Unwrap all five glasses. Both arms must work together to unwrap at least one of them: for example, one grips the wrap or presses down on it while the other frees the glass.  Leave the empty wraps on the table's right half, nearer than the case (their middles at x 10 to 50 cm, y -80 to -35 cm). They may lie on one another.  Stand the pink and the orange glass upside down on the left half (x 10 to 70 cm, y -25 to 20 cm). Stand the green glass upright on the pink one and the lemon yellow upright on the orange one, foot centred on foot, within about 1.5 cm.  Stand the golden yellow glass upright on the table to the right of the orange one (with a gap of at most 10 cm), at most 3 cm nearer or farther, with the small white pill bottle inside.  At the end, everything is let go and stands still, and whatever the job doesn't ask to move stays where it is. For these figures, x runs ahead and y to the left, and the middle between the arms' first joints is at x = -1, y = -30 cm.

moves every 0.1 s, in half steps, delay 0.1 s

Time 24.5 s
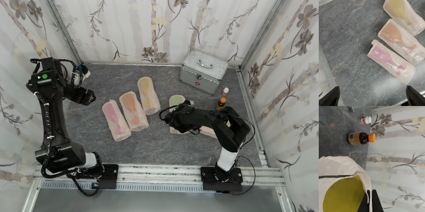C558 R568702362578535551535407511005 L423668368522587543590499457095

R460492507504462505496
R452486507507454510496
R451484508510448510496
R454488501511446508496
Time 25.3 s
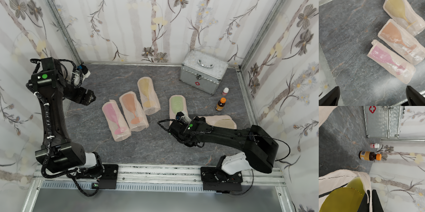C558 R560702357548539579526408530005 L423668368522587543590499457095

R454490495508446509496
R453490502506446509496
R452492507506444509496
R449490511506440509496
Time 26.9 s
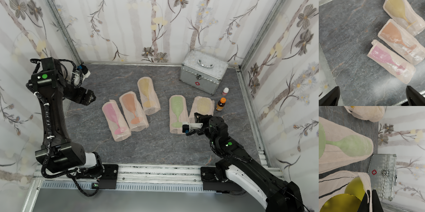C558 R550700363464538585498408540005 L423668368522587543590499457095

R495518514510464500496
R500518513511466498496
R502520511511468498496
R499518504508474499496
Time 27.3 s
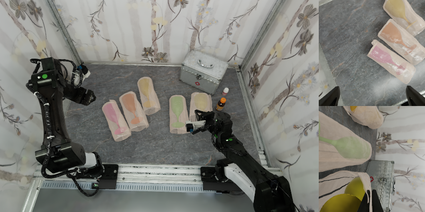C558 R552701368453534581493407535005 L423668368522587543590499457095

R499516502508478499496
R500516497506482499496
R504522498503484500496
R507522498503486500496
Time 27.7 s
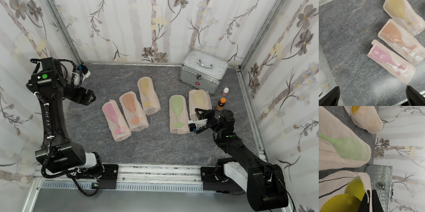C558 R553703371445532578489406531005 L423668368522587543590499457095

R505520496501490498496
R507520498501492498496
R507520498500492497496
R507518498
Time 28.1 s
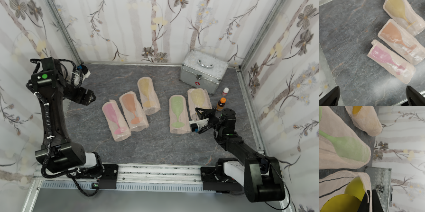C558 R553703372441530575488405528005 L423668368522587543590499457095

R506516495
R505514494
R505514494
R505514494
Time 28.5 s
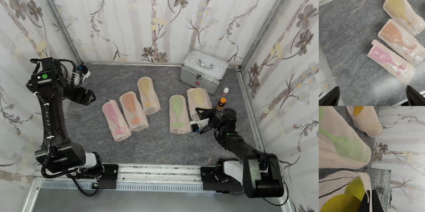C558 R554704372440529574487405527005 L423668368522587543590499457095

R505514494
R505512494
R504512495
R504512495
R504512495
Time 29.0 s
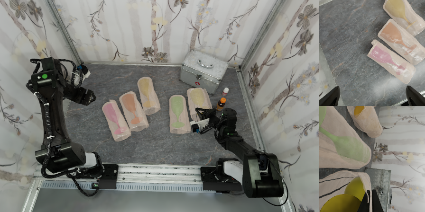C558 R554704372439529574486405527005 L423668368522587543590499457095

R504512495
R504512495
R502510497
R503510500
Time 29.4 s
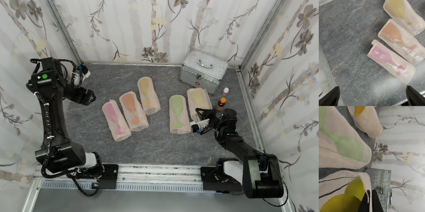C558 R554704372439529574486405526005 L423668368522587543590499457095

R503508500
R503506500
R503506500
R503506500
R503506500
R503506500
R501506498
R501506498
R501506498
R501506498
R501506498
R500512500498502499496
R500518500501502498496
R502532501505502494496
R499536504508500489496
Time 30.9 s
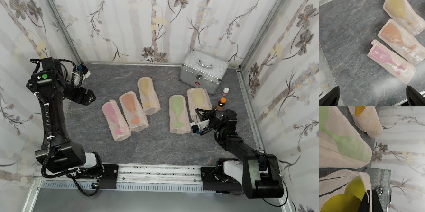C558 R554705371440528575486404525005 L423668368522587543590499457095

R500544507510500487496
R501548506508500486496
R502544501502502487496
R500538497497502488496
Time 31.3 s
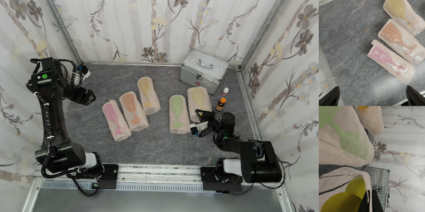C558 R555709373441525577481403517005 L423668368522587543590499457095

R498538496487502490516
R499544494478502489516
R498540496478502486533
R492490514500496480522
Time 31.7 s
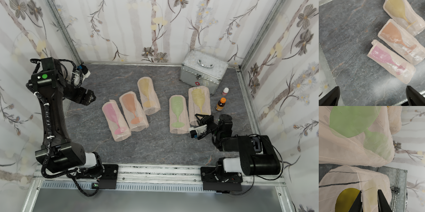C558 R556720370445538574479408532019 L423668368522587543590499457095

R489466524510492480533
R490456530516490479522
R494450518520490483514
R496440509526488485500
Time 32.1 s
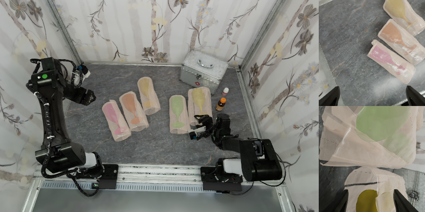C558 R557727366450555567474417549063 L423668368522587543590499457095

R500426497533486490500
R504422488534486491500
R504428481530486493500
R501434478529484495500
